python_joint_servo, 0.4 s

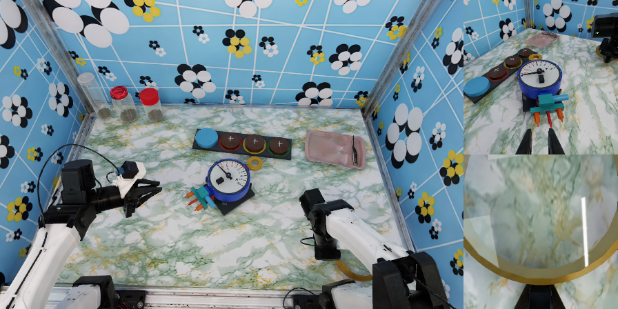R joints 15 74 35 -58 18 112, 153 -320 27, -5 -33 -94, -99 12 2, 16. L joints 3 55 38 -21 59 34, 254 172 215, 44 -84 -33, -89 -46 0, 15. Camera -93 -31 884, 56 1 -83, 2 -100 1
right.servo_j([0.256, 1.296, 0.603, -1.011, 0.314, 1.953])
right.gripper.move(0.016)
left.servo_j([0.047, 0.961, 0.658, -0.360, 1.031, 0.600])
left.gripper.move(0.015)

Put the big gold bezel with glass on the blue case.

right.servo_j([0.306, 1.314, 0.894, -1.241, 0.286, 1.715])
right.gripper.move(0.000)
